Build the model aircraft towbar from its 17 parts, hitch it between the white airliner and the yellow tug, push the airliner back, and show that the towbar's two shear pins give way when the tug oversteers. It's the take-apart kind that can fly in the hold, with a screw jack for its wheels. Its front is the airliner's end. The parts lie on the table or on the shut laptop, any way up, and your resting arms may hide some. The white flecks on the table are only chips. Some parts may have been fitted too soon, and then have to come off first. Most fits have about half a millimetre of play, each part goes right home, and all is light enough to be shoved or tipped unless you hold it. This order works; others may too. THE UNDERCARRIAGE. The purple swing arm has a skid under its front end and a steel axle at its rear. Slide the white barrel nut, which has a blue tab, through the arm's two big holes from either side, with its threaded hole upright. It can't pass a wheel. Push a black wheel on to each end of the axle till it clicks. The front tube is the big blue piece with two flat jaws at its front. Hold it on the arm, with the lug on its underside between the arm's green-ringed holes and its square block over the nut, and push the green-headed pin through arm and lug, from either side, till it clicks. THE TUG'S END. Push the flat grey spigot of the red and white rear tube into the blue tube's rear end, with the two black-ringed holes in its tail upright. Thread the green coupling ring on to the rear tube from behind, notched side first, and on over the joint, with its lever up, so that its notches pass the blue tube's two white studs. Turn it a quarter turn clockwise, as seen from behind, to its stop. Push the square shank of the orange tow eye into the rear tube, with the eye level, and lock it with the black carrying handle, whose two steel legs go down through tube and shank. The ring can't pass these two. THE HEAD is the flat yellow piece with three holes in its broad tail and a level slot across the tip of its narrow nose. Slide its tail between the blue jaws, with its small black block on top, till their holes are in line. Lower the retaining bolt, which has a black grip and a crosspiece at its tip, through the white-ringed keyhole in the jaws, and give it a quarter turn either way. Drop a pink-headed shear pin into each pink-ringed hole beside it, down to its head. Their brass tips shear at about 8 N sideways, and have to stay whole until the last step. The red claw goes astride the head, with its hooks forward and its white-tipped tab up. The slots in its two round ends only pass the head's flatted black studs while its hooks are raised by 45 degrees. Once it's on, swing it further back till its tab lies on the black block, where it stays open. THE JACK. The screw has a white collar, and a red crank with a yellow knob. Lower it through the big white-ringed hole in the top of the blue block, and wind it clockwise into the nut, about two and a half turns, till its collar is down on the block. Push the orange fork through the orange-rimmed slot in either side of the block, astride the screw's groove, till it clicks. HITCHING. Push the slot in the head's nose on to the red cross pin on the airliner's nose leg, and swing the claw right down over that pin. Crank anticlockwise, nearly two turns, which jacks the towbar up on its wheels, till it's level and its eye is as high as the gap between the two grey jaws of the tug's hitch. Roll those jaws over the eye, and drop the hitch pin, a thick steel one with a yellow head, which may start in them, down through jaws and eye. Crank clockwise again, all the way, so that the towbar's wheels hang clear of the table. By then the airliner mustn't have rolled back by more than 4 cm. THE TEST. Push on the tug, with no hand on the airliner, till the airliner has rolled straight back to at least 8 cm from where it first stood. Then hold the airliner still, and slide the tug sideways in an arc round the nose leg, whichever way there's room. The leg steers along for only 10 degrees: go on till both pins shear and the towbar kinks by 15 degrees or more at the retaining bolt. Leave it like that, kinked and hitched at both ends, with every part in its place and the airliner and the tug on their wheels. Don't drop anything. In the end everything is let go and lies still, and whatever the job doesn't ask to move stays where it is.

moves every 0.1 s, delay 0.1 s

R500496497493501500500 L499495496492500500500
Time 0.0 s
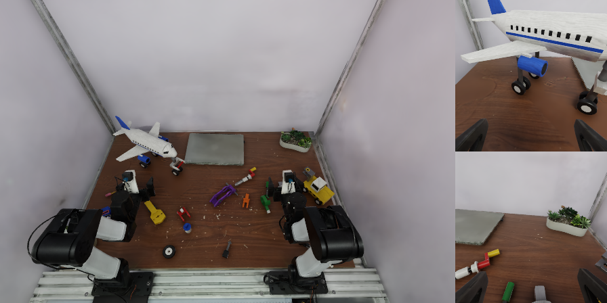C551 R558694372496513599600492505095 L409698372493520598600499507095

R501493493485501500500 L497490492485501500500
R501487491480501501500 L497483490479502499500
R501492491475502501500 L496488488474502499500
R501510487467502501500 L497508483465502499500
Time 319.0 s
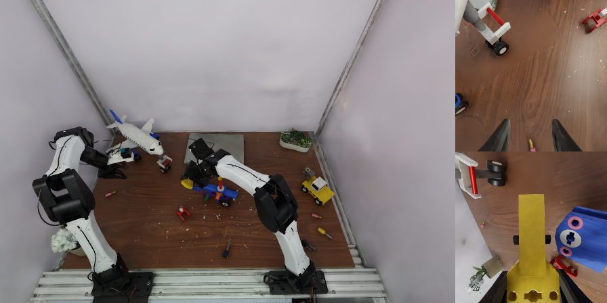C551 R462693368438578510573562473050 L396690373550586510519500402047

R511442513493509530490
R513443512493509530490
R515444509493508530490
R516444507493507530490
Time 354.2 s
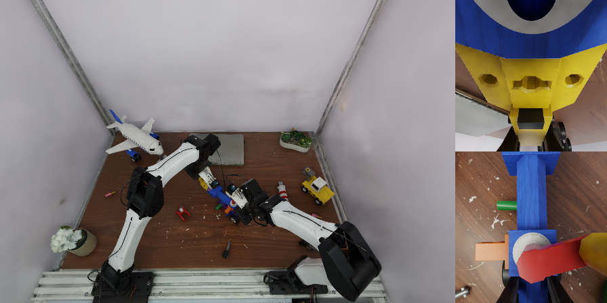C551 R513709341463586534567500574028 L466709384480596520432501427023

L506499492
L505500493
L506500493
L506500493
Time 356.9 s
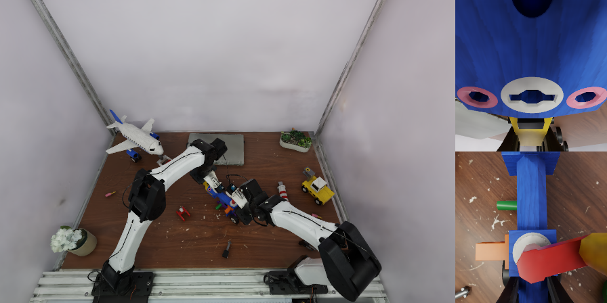C551 R513709341463586534567500574028 L471709379481596519432501426023

L503500496
L502500497
L502499498
L502499498
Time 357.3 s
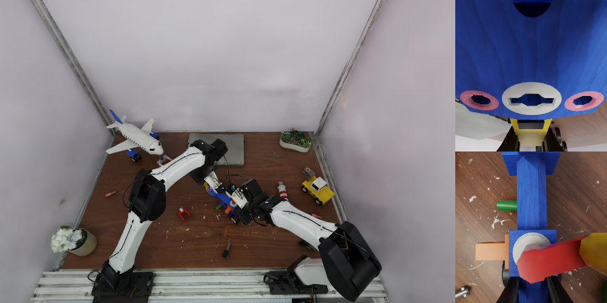C551 R513709341463586534567500574028 L472709378480596519433501426023

L502499498
L502499498
L502499498
L502499498
L502499499
L502499499
L502500499
L502500499
L502500499
L500500500
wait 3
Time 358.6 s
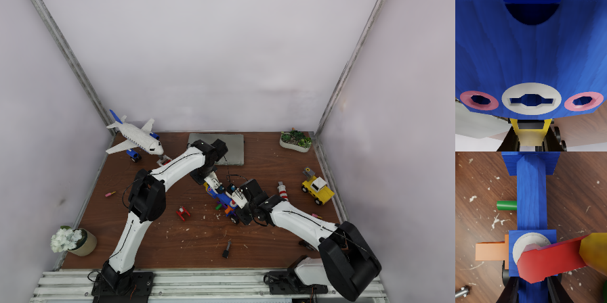C551 R513709341463586534567500574028 L472709378480596520433501426023

R500499501500501500518 L500500500500500500518
R500499501500501500518 L500500500500500500518
R500499500500501500514 L499501500500500500513
R501501499 L494505503
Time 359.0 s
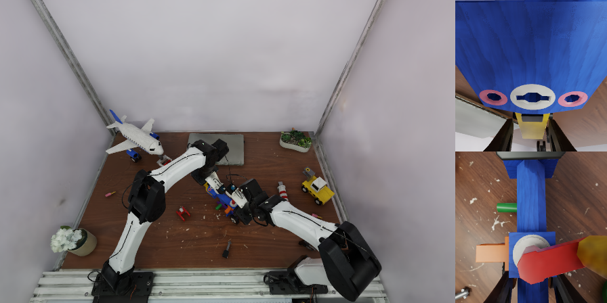C551 R513709341462586535567500574044 L474707377482596520432503427040

R502501499 L492508504499498503500
R502501498 L491508505500498503500
R511492490497500497500 L493494499499497503500
R521483482494501496500 L495481492498495504500
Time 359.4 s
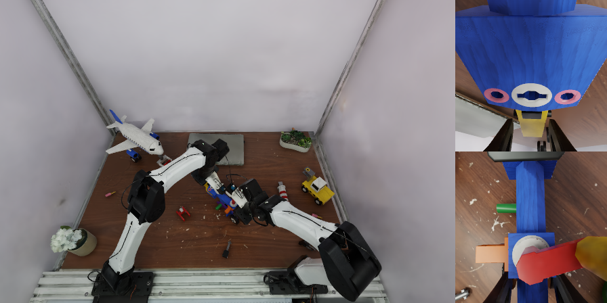C551 R513709341463586535568500574044 L474707376482596520432503427040

R532470489494505496500 L504471484500489500500
R539464498495510497500 L510469478503483496500
R538469505496511497495 L510480473503481495500
R533476505496510498495 L509480474504481494500
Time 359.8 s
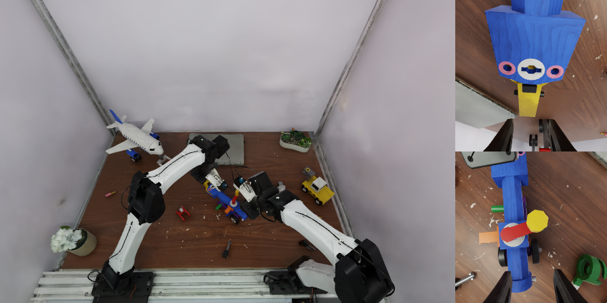C551 R521696343466585539574499567044 L474700373482596519439504421040

R530480507497510499500 L507480477505481493500
R522487504497507499500 L505485484504484494500
R512494499497503499500 L506487479504482493500
R505501494497500499500 L507486473504479492500
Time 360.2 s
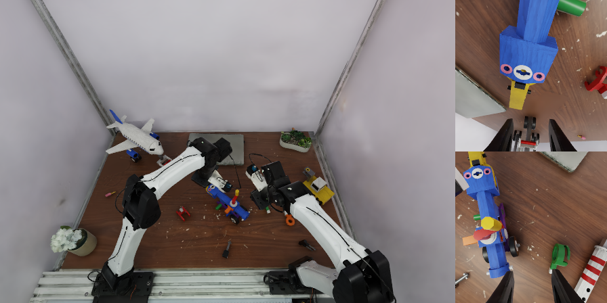C551 R529688348471585544582499557040 L475695367483596520453510412040

R503505493496499499500 L508484467505476490500
R502504495497499499500 L509480467506475488500
R501504495 L508481468506473487500
R501503496 L507483470506472487500
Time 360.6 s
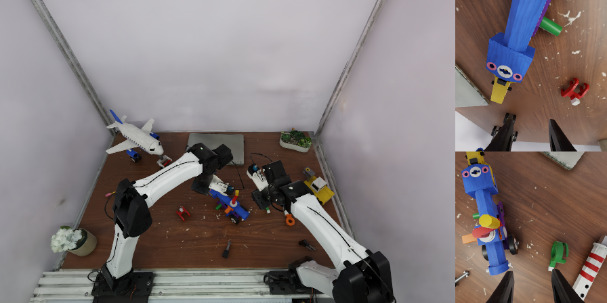C551 R530688347471586543582499557040 L476691356485597519471514405040

R501503497 L506487470505472487500
R500502497 L505489469505472487500
R499502498 L506492471504472487500
L508493473504471487500
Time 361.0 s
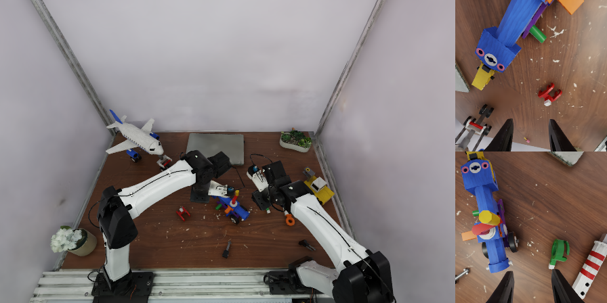C551 R530688346472586542582499557040 L475687344489597520500520402040

L512497475504471487500
L514501476504471487500
L517505477503471486495
L519507479503471486495
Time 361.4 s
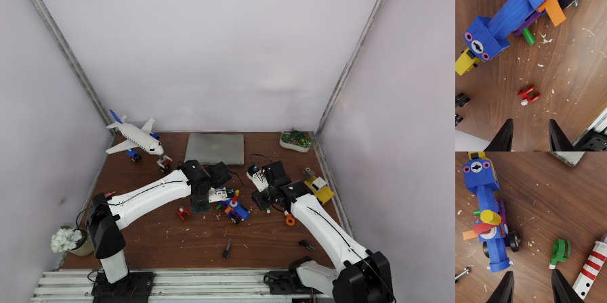C551 R530688346471586541582499558040 L476687336492598520523521405039

L524509481503471486500
L527512482503471486500
L531515483502470486500
L532518483501470486500
